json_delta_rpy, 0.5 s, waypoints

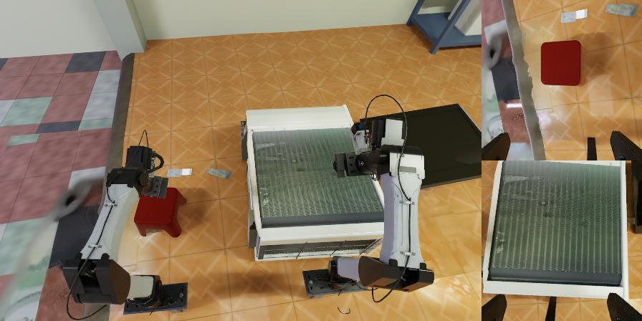R 274 -349 654, 51 1 -86, 2 -100 0, 92. L 325 314 533, 40 19 -90, -10 -96 -25, 92. Camera -130 10 1319, 56 -3 -83, -8 -100 -2

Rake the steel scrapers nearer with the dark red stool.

{"left": {"position": {"x": 55.2, "y": -34.7, "z": -190.2}, "rotation": {"roll": 29.5, "pitch": 0.8, "yaw": 1.2}}}
